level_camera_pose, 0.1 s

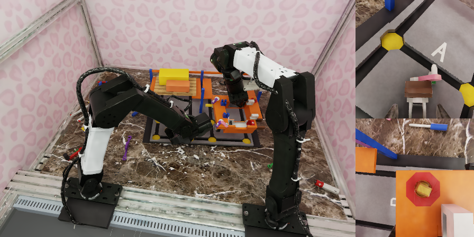R 244 577 615, 40 90 16, 4 16 -99, 31. L -9 705 591, -19 65 73, 85 -26 46, 41. Camera 746, 0 74 67, 100 0 0
R561644404540590516504516401031 L498676398481565573585474546041

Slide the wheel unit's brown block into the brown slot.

R561644404540590516504516401000 L498677397481566573585474546039
